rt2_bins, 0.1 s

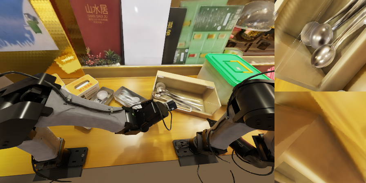R 104 -422 67, 87 -4 -50, -35 67 -65, 0. L 193 -135 124, 75 -51 -43, -64 -40 -66, 0. Camera -76 -3 543, 65 -7 -76, -8 -100 3

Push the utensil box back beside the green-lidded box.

0 128 128 128 129 128 128 255 128 128 128 128 128 128 255
